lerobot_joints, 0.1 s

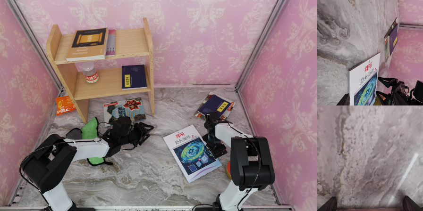R joints 2 96 54 -41 12 68, 299 -334 15, 11 -21 -97, -92 -39 -2, 74. L joints -36 102 48 24 17 -81, 353 -13 92, 50 -72 -48, 28 -38 88, 53. Camera -121 -53 877, 63 0 -78, 0 -100 0
{"right_j1.pos": 1.8, "right_j2.pos": 96.5, "right_j3.pos": 54.0, "right_j4.pos": -40.7, "right_j5.pos": 11.8, "right_j6.pos": 68.1, "right_grip.pos": 81, "left_j1.pos": -35.6, "left_j2.pos": 101.8, "left_j3.pos": 48.1, "left_j4.pos": 24.1, "left_j5.pos": 16.9, "left_j6.pos": -81.4, "left_grip.pos": 58}

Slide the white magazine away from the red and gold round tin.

{"right_j1.pos": 6.8, "right_j2.pos": 94.2, "right_j3.pos": 50.7, "right_j4.pos": -45.0, "right_j5.pos": 12.2, "right_j6.pos": 81.9, "right_grip.pos": 82, "left_j1.pos": -35.6, "left_j2.pos": 101.8, "left_j3.pos": 48.1, "left_j4.pos": 24.1, "left_j5.pos": 16.9, "left_j6.pos": -81.4, "left_grip.pos": 58}
